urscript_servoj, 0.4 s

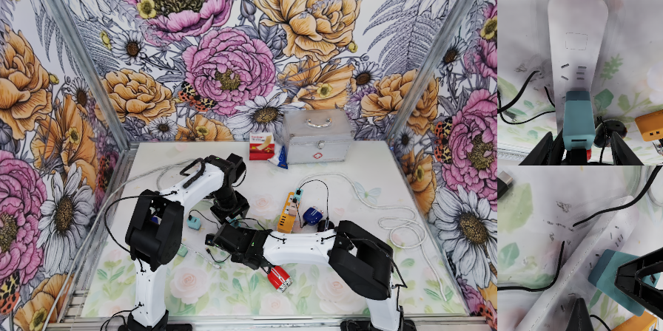R joints 65 116 74 -21 28 -24, 269 71 38, 60 15 -79, 80 -20 57, 0. L joints -28 117 94 -69 15 -66, 313 89 76, -15 -21 -97, 62 -78 7, 56. Camera -130 51 881, 65 -1 -76, -2 -100 0
servoj([1.1308, 2.0234, 1.2883, -0.3726, 0.4876, -0.4127]) # right
rq_move(255) # right
servoj([-0.4912, 2.0432, 1.6338, -1.1981, 0.2612, -1.1469]) # left
rq_move(100) # left

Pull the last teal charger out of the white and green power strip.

servoj([1.1270, 2.0579, 1.2640, -0.3366, 0.4791, -0.4056]) # right
servoj([-0.4971, 2.0683, 1.5939, -1.1552, 0.2494, -1.1425]) # left
rq_move(218) # left
